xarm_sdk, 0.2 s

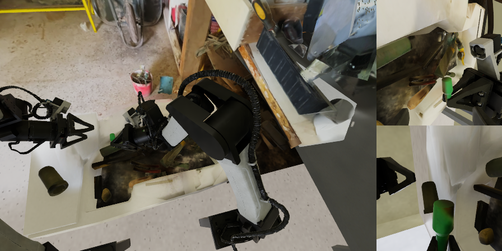R 324 122 -13, 6 91 -42, -1 -42 -91, 10. L 366 201 21, 13 -79 -60, 3 -60 80, 60. Camera 53 -6 572, 45 -20 -87, -23 -97 11
right.set_servo_cartesian([324.3, 122.1, -13.3, -114.8, -0.8, -3.7])
right.set_gripper_position(89)
left.set_servo_cartesian([366.5, 201.4, 20.6, 127.1, -3.2, 7.2])
left.set_gripper_position(545)

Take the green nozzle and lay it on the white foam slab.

right.set_servo_cartesian([324.3, 122.1, -13.2, -114.7, -0.8, -3.6])
right.set_gripper_position(31)
left.set_servo_cartesian([357.4, 171.1, 14.1, 123.0, 0.3, 3.6])
left.set_gripper_position(541)
